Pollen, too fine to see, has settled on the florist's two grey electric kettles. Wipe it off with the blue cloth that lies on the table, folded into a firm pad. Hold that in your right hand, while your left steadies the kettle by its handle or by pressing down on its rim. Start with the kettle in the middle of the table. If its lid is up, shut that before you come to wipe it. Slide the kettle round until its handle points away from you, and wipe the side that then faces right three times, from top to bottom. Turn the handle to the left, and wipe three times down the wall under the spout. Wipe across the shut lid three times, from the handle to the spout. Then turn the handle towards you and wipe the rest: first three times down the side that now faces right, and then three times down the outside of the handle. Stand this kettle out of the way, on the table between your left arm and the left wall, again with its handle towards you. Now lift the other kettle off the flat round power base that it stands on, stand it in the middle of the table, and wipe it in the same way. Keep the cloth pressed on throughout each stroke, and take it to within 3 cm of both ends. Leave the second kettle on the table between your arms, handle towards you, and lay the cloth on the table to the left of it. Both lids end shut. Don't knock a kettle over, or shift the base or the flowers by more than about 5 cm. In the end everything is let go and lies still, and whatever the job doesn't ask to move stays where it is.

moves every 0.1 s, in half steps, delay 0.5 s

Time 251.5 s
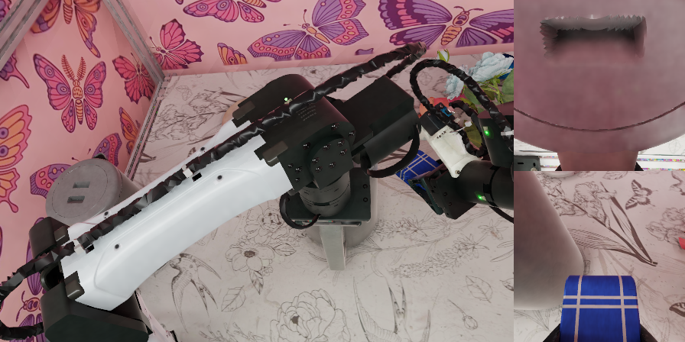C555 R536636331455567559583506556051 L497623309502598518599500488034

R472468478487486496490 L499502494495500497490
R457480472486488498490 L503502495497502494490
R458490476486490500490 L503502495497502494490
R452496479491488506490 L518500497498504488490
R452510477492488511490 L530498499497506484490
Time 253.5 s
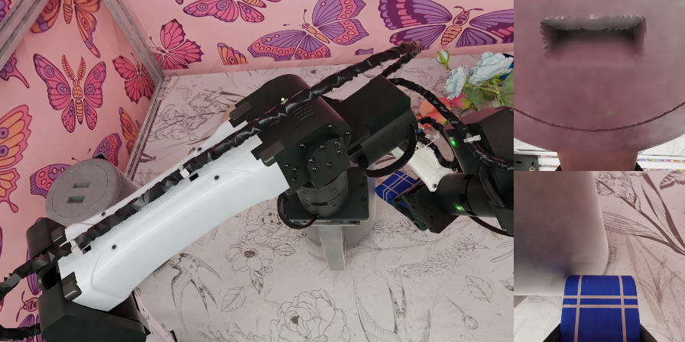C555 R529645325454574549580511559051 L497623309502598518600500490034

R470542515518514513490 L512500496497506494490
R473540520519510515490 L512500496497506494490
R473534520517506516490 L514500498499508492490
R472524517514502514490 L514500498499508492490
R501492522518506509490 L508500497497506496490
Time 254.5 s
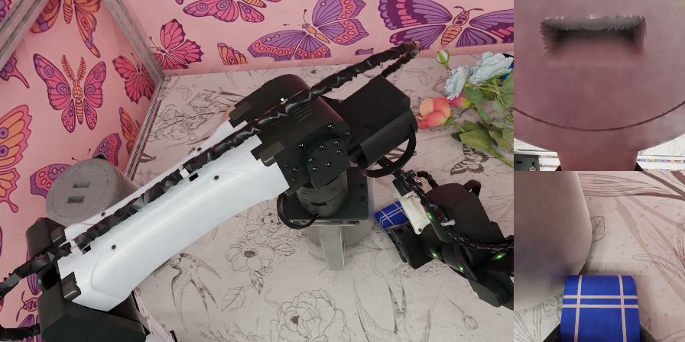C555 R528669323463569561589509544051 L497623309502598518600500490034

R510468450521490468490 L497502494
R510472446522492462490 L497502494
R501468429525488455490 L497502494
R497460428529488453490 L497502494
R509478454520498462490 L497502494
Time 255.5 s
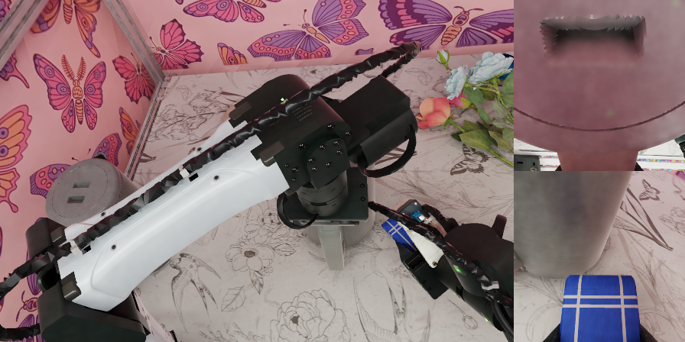C555 R528652310464556575581478555051 L497623310502598518599500490034

R495462468526500470490 L497502494
R487450470528498471490 L497502494
R489444469531500469490 L497502494
R492450475528502473490 L497502494
R486450474530500471490 L497502494
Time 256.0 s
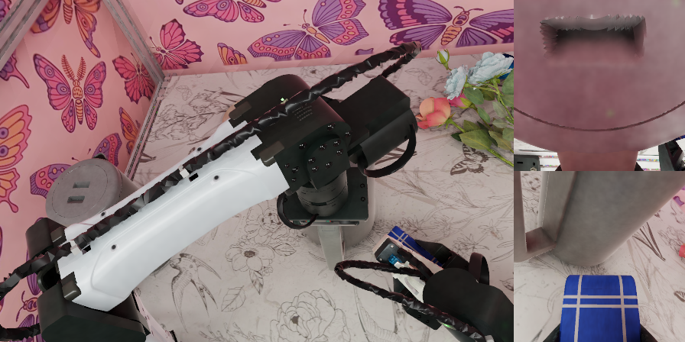C555 R524649300468554578569457558051 L497623310502598518599500490034

R486452474531500465490 L497502494
R493462481527502467490 L497502494
R483452480529498467490 L497502494
R481448485533498462490 L497502494
R466440487536496458490 L497502494
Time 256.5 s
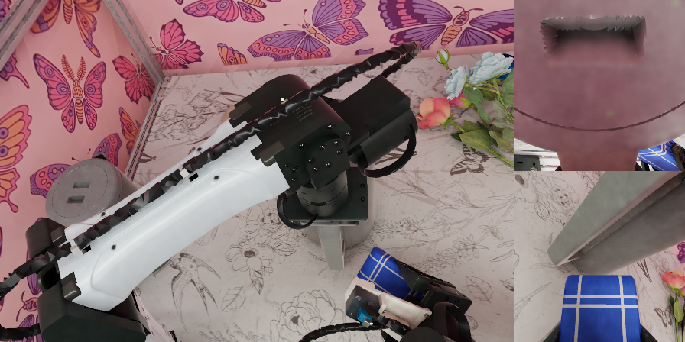C555 R516640291467547582553438557051 L497623310502598518599500490034

R463440494536496460490 L497502494
R476450504533500464490 L497502494
R484460513528502469490 L497502494
R486466516524502474490 L497502494
R486468516521502478490 L497502494
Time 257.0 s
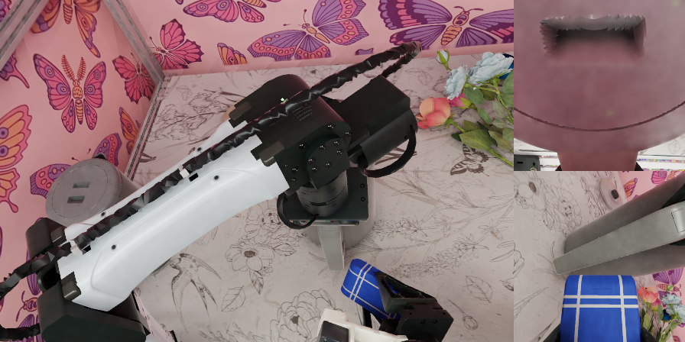C555 R507632284467542585534422552051 L497623310502598518599500490034

R488470516520504483490 L497502494
R490470516517506489490 L497502494
R490472516515506492490 L497502494
R492474515515506494490 L497502494
R495474517513508494490 L497502494
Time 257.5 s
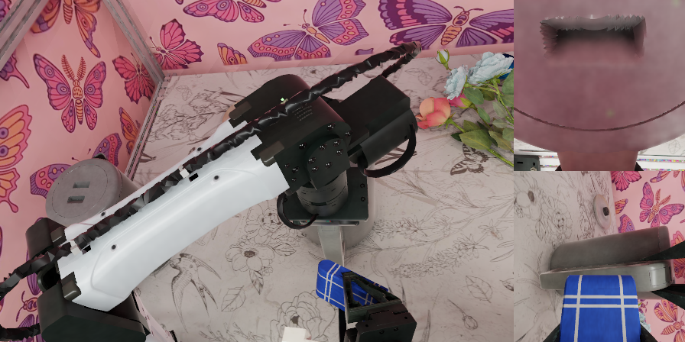C555 R500626284468537587518412544051 L497623310502598518599500490034

R495474517513508494490 L497502494
R498476514512508496490 L497502494
R504482512512510498490 L497502494
R508486511510510500490 L497502494
R508486511508510501490 L497502494
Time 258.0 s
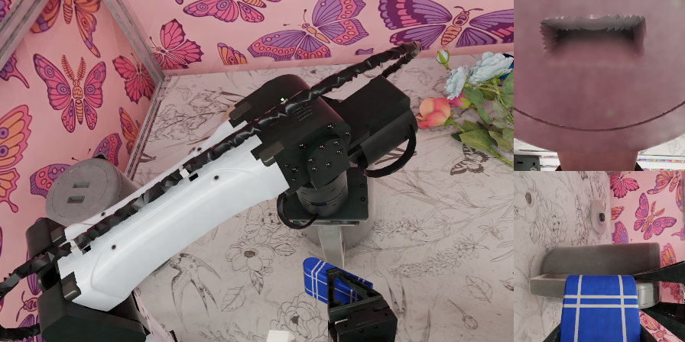C555 R496623285468535588508409540051 L497623310502598518599500490034

R508486511508510501490 L497502494
R508488511509510503490 L497502494
R507488509509510503490 L497502494
R507488509509510503490 L497502494
R509490509508512501490 L497502494
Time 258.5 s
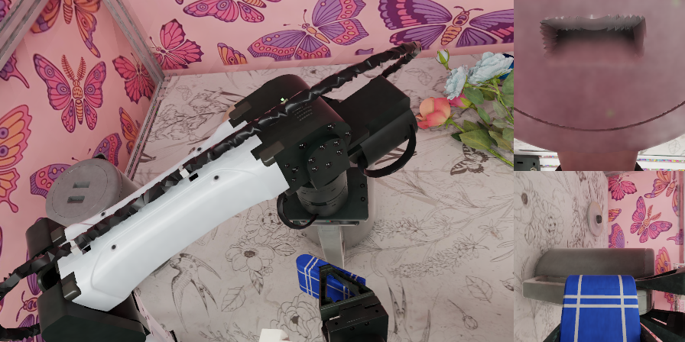C555 R495622286468534588506408538051 L497623310502598518599500490034

R509490509508510501490 L497502494
R509490509506510501490 L497502494
R509490509506510501490 L497502494
R509488509507510503490 L497502494
R509490509507510503490 L497502494
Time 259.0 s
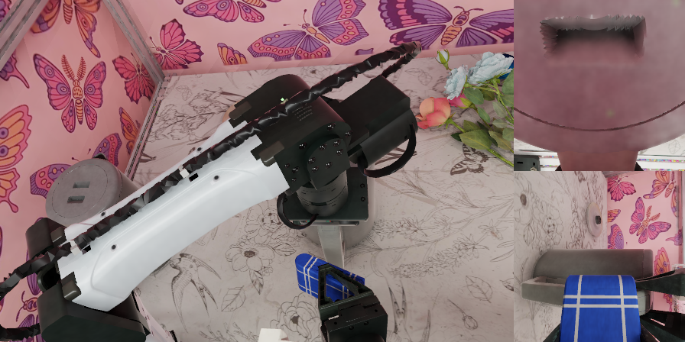C555 R495622286468534588506408538051 L497623310502598518599500489034

R509490509507510503490 L497502494
R509490509506510501490 L497502494
R509488509507510503490 L497502494
R509490509507510503490 L497502494
R509490509507510503490 L497502494
R509488509507510503490 L497502494
R509490509506510501490 L497502494
R509490509506510501490 L497502494
R509490509507510503490 L497502494
R509488509507510503490 L497502494
R509488509507510503490 L497502494
R509490509506510501490 L497502494
R516484534508514501490 L493502491494500499490
R522478559508518501490 L490502489492498499490
R526486563510520500490 L487504482490500502490
R522496549508516501490 L486504474486500502490
R510530525506508499490 L484504476486500502490
R508566513503504493490 L484504476488500502490
R509584509501504492490 L484504478488500502490
R516596512493508495490 L484504478488500502490
R525602514488512498490 L484504476486500502490
R529600516477518508490 L484504476488500504490
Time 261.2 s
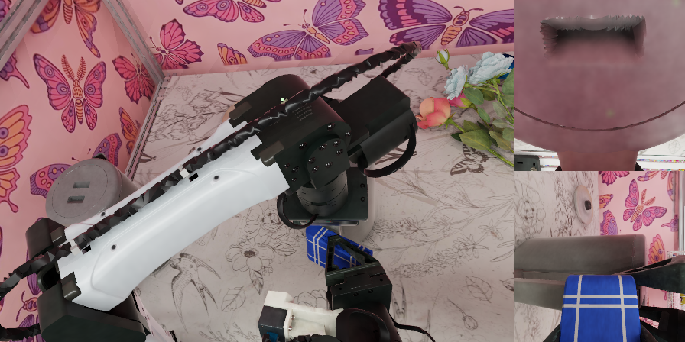C555 R498620295475531592509407534051 L497623310502598518599500489034

R531594517473520519490 L482504478488500504490
R533596519467524521490 L482504478488498504490
R537606518462524518490 L482504478488498504490
R540614520462526514490 L482504478488498504490
R544618519459526511490 L480504479488498504490
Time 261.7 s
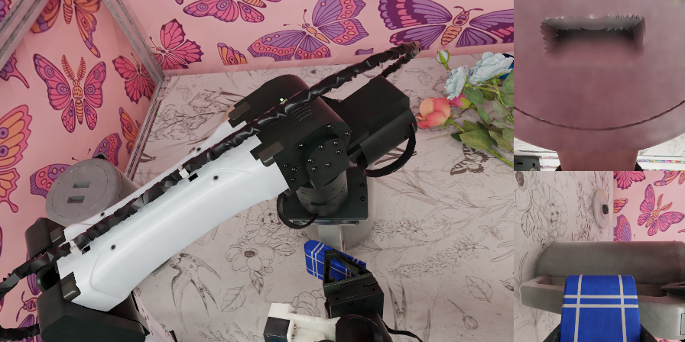C555 R497636295472537588508409541051 L497623310502598519599500490034

R548616521461528508490 L481504481488498504490
R550612520465528508490 L481504481488498504490
R552588520474528504490 L481504481488498504490
R554568520484526499490 L480502479488500504490
R536536496492520499490 L485502484490500504490
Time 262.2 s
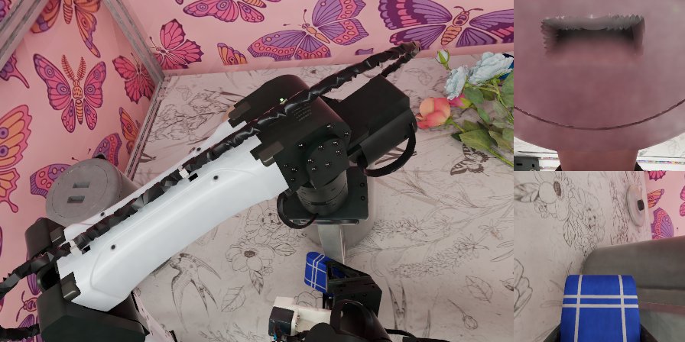C555 R495649295468552579522422559051 L497623310502598519599500490034

R518518473496514499490 L488502488492500501490
R505510453496508499490 L491502491494500501490
R507478456509504493490 L491500491
R509442468520502489490 L491500491494498501490
R516410487533506489490 L491500491494498501490
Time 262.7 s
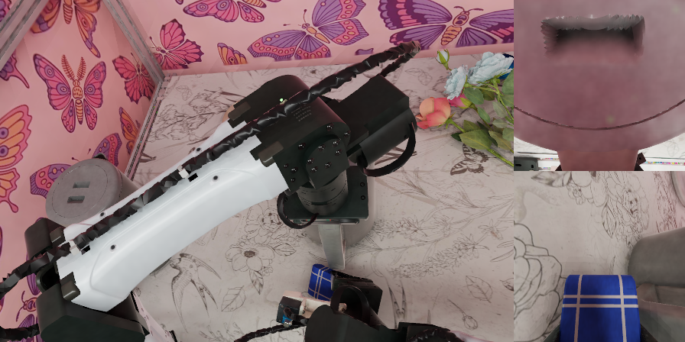C555 R495662295466565568531439573051 L497623310502598519600500490034

R518388499539506488490 L491500491494498501490
R521388503542506485490 L491500491494498501490
R527396506543506479490 L491500491494498501490
R528398508543506477490 L493502491494498501490
R526394512545504477490 L492500489
